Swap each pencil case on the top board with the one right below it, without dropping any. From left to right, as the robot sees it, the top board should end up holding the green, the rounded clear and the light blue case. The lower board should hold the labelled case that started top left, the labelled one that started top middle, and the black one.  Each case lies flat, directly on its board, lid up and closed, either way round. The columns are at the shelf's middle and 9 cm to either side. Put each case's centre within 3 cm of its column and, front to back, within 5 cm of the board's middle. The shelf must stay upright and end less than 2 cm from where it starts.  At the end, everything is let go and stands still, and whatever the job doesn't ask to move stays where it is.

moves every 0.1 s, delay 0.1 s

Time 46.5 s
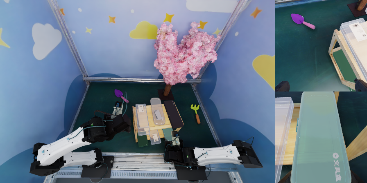C550 R561712316493556583600500508075 L477652327514567573598501480091

R498482500520498497490
R495476500520498497490
R490472498515498499490
R489472497511498499490
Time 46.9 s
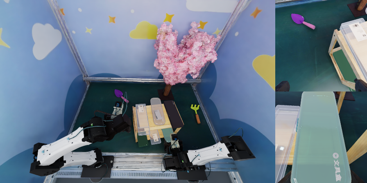C550 R557706315491542590599493513075 L477652327514567573598501480091

R492476495507497497490
R495479493504497495490
R497482489501495493490
R498484487499495492490
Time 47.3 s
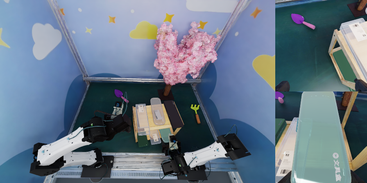C550 R551699311485539591598495518075 L477652327514567573598501480091

R499485483496493491490
R500488480494492490490
R501490475491488488490
R503491472489486487490
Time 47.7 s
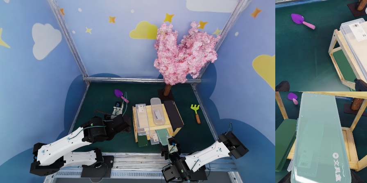C550 R546693303473544586595495532075 L477652327514567573598501480091

R503491469488484487490
R503492468488483486490
R501494467488481487490
R498495466487480488490
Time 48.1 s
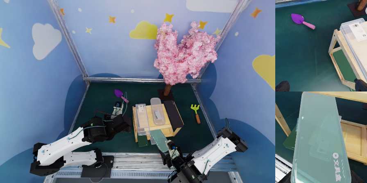C550 R542687292458555572586499551075 L477652327514567573598501480091

R495494465488478490490
R491493462488477490490
R493498472492483491490
R488496472492483492490
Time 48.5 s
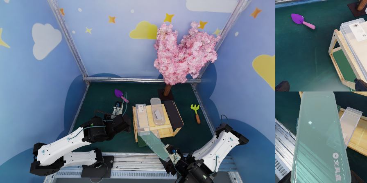C550 R538683283448563557575502566075 L477652327514567573598501480091

R483493471493481493490
R483492472493482495490
R476483472494483497490
R470476473495483498490
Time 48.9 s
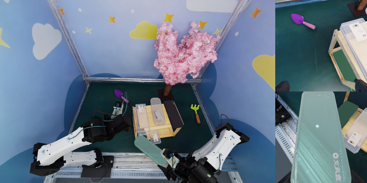C550 R534679277442566547565502576075 L477652327514567573598501480091

R470463485501489500490
R474455497506495501490
R483458509507504502490
R491462519506511503490
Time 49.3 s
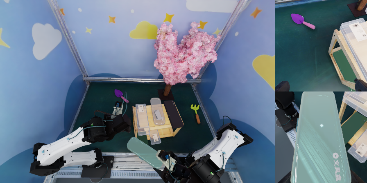C550 R525665274437563545561503579075 L477652327514567573598501480091

R499475530505517501490
R505484536503520500490
R509492541502523498490
R511496541501523497490
